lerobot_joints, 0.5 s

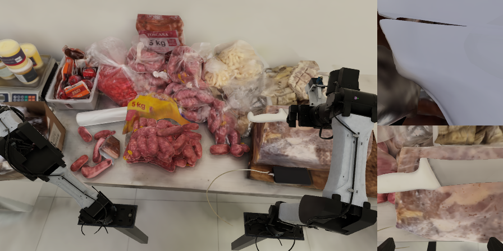R joints -12 77 97 -84 -5 -11, 275 -355 306, 43 0 -90, -1 -100 0, 94. L joints 55 107 83 -59 -22 -54, 167 655 111, -23 33 -92, 93 36 -11, 68. Camera -159 -8 914, 54 4 -84, 6 -100 0
{"right_j1.pos": -12.3, "right_j2.pos": 77.4, "right_j3.pos": 97.2, "right_j4.pos": -84.4, "right_j5.pos": -4.8, "right_j6.pos": -10.7, "right_grip.pos": 100, "left_j1.pos": 54.6, "left_j2.pos": 106.7, "left_j3.pos": 83.3, "left_j4.pos": -58.6, "left_j5.pos": -21.9, "left_j6.pos": -54.2, "left_grip.pos": 72}

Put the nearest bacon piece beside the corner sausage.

{"right_j1.pos": -12.3, "right_j2.pos": 77.4, "right_j3.pos": 97.2, "right_j4.pos": -84.4, "right_j5.pos": -4.8, "right_j6.pos": -10.7, "right_grip.pos": 100, "left_j1.pos": 54.2, "left_j2.pos": 106.5, "left_j3.pos": 91.2, "left_j4.pos": -69.4, "left_j5.pos": -21.8, "left_j6.pos": -55.3, "left_grip.pos": 60}
